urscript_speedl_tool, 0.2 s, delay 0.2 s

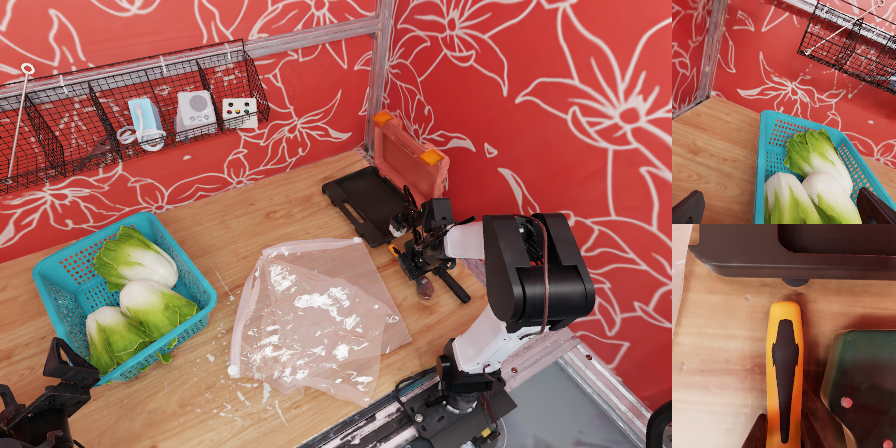R 183 728 517, -19 89 41, 86 -5 51, 21. L -431 528 191, -59 3 80, 74 -36 56, 94. Camera 742, 1 75 67, 100 -1 0

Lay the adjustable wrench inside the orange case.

speedl(in_tool([0.024, 0.003, -0.102, 0.00, -0.02, 0.01]), a=5) # right
rq_move(255) # right
speedl(in_tool([0.000, 0.000, 0.000, 0.00, 0.00, 0.00]), a=5) # left
rq_move(0) # left
